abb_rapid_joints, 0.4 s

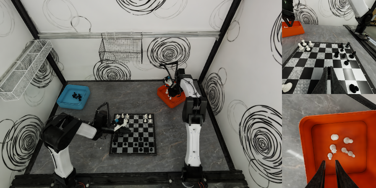R joints -3 143 129 -59 -10 -31, 551 -301 61, 30 17 -94, 49 -87 -1, 23. L joints -27 109 36 37 58 29, 260 9 63, -1 -95 -31, -100 0 5, 8. Camera -135 -55 896, 64 -2 -77, -2 -100 0
T_ROB_R: MoveAbsJ [-2.8,142.7,128.9,-59.5,-10.4,-30.5], vmax, fine, tool0;
T_ROB_R: g_MoveTo 23.0;
T_ROB_L: MoveAbsJ [-26.9,109.0,36.2,36.9,58.5,29.0], vmax, fine, tool0;
T_ROB_L: g_MoveTo 7.8;

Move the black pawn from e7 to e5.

T_ROB_R: g_MoveTo 23.3;
T_ROB_L: MoveAbsJ [-27.0,109.3,35.4,41.3,59.7,29.5], vmax, fine, tool0;
T_ROB_L: g_MoveTo 3.3;
